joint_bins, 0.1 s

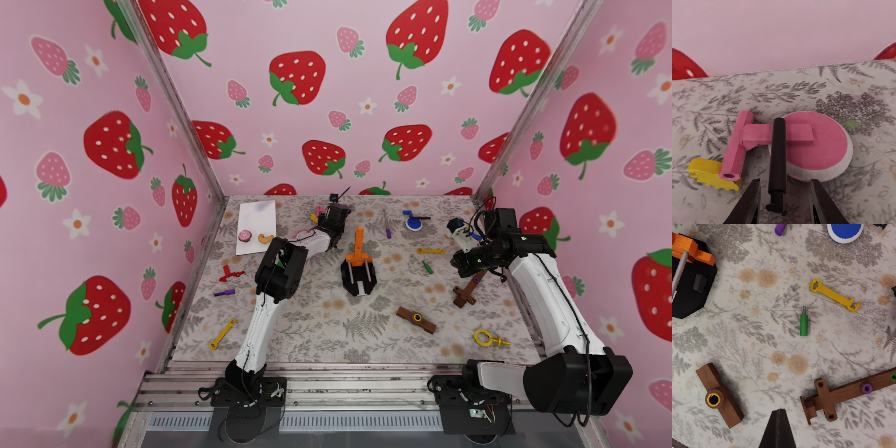R joints -2 74 72 -65 -14 -26, 288 -280 204, 39 22 -89, 44 -90 -3, 0. L joints -27 139 101 2 -27 -9, 594 88 53, 85 8 -52, 0 -99 -15, 34. Camera -118 62 886, 63 0 -78, -1 -100 -1

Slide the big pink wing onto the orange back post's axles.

128 128 128 128 128 128 0 129 130 130 128 128 128 92
